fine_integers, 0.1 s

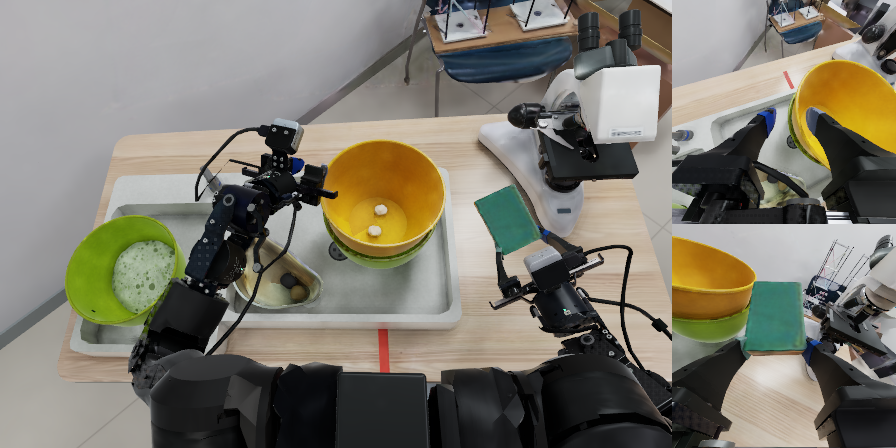R 279 -210 204, 94 28 -21, 34 -89 30, 55. L 402 118 238, 71 -37 -61, -38 -92 12, 38. Camera -4 10 864, 43 9 -90, 2 -100 -9
27901,-20953,20384,23240,7244,19697,5496,40236,11825,23817,25558,-4322,12226,3787

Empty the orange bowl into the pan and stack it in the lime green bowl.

27900,-20952,20384,23242,7249,19697,1338,40831,11038,24095,25546,-4515,12354,3904
